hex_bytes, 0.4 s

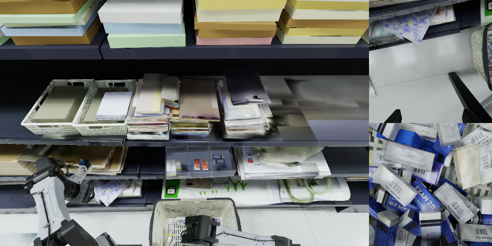R 96 1238 181, -5 96 26, 98 -1 20, 19. L -395 757 275, 5 98 21, 98 -1 -18, 63. Camera 882, 0 76 65, 100 0 0

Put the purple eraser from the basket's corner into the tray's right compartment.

7F57FE8138027ED80DACE80080080080080080059D
